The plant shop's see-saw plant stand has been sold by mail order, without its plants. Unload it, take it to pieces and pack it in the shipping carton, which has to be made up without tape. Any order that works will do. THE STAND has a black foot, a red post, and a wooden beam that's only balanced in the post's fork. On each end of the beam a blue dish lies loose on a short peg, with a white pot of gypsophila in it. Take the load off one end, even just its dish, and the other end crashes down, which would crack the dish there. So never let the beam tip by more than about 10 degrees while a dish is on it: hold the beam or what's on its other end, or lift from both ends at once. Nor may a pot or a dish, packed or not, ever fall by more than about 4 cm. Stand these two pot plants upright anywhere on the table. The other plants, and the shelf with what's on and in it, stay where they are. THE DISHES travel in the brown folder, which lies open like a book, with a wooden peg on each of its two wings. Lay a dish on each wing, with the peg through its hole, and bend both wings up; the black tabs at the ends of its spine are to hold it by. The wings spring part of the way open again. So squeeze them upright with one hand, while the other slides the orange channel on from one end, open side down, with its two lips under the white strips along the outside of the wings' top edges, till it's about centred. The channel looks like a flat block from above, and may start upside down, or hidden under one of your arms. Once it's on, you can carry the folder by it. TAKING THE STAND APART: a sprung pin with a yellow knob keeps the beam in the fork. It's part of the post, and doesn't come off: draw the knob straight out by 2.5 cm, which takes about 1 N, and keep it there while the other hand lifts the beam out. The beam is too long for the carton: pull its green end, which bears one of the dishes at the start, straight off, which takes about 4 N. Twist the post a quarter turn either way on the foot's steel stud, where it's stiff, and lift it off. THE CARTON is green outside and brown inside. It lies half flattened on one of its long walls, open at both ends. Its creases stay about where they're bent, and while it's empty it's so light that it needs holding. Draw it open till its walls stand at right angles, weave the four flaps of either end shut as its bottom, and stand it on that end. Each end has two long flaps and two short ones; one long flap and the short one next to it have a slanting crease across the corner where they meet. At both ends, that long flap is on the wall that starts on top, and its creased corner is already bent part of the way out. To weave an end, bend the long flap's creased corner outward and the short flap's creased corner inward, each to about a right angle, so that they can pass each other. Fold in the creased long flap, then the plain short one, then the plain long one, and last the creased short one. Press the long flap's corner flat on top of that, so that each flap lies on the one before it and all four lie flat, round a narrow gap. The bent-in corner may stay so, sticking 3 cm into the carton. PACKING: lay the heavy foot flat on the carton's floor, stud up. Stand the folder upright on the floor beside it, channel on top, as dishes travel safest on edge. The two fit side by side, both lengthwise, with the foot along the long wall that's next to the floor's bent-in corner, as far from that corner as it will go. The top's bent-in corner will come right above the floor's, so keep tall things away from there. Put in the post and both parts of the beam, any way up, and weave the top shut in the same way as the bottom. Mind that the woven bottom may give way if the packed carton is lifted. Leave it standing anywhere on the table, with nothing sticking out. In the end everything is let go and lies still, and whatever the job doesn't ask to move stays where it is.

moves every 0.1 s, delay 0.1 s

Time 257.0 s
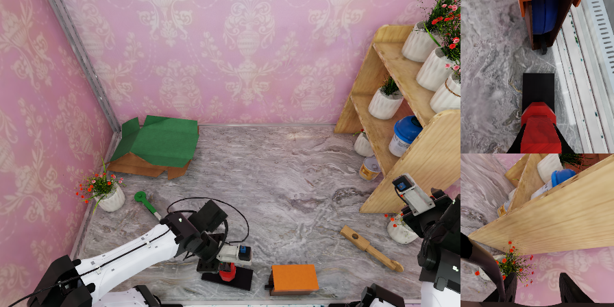C551 R620647337538542583560421513046 L500701310551585487481496402022

L506500512504499499490
L506500512504499498490
L506499512504499498490
L506499512504499498490
L506499512504499498490
L506499512504499498490
L506499512504499498490
L506499511504499498490
L505499510504499499490
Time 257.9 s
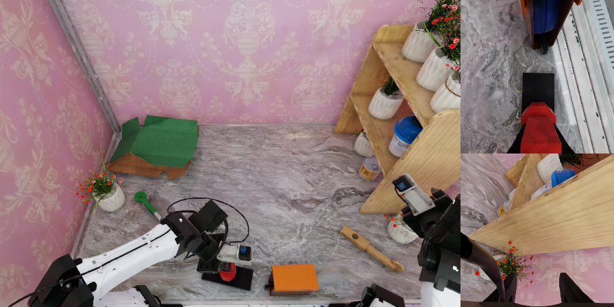C551 R620647337538542583560421513046 L501701310551585487481496402022

L503499508503499500490
L502499506
L501499506
L501499506
L495506502501499504490
L489512498500498507490
L483518493499498511490
L477524489497498514490
L475525489497490515490
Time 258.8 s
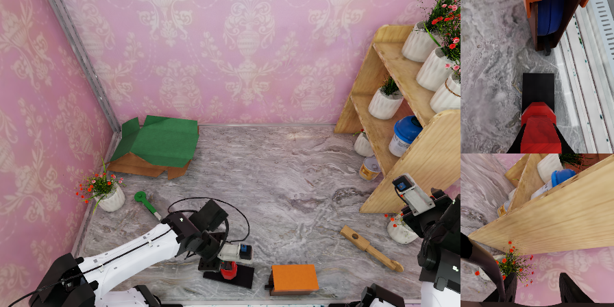C551 R620647337538542583560421513046 L501701311552585488481498402022

L474526488496482515490
L474527489496475516490
L474527489495471517490
L473529489494469517490
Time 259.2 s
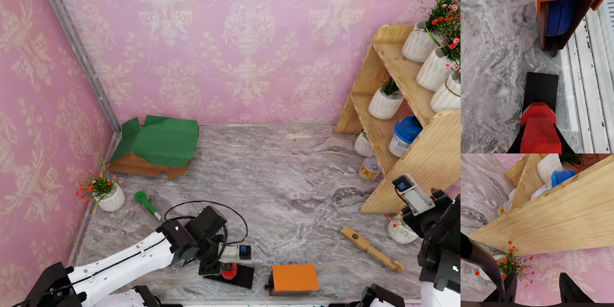C551 R620647337538542583560421513046 L501701311553585498494501400022

L472530489493468517490
L471530489493468517490
L470531489493468517490
L469531489494468517490
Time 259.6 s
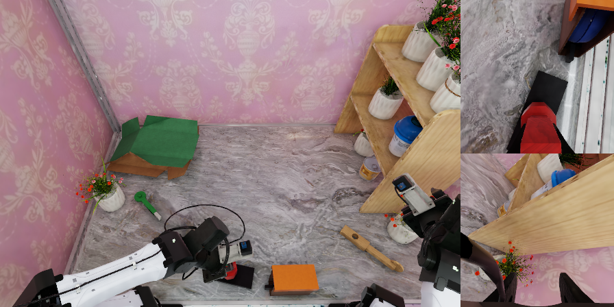C551 R620647337538542583560421513046 L501701311551585514525501403022

L469530490494468517490
L469529491495468517490
L470527493496467516490
L470526495496467515490
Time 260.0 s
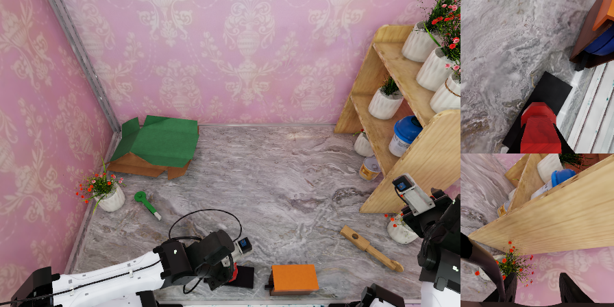C551 R620647337538542583560421513046 L502701310546585526549500413022

L470525496496466515490
L471524496496467515490
L472523497496467514490
L473521496497467513490
